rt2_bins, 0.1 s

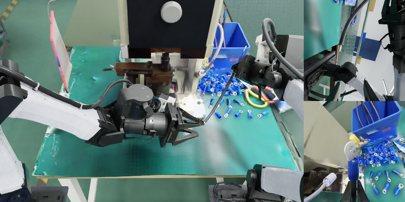R 330 -285 207, 80 30 -52, 1 -87 -49, 7. L 134 -145 174, 8 -97 -24, 18 -22 96, 34. Camera -252 -15 708, 67 -2 -74, -2 -100 2

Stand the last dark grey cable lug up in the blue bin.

0 136 127 135 118 120 127 255 128 130 129 128 128 128 161
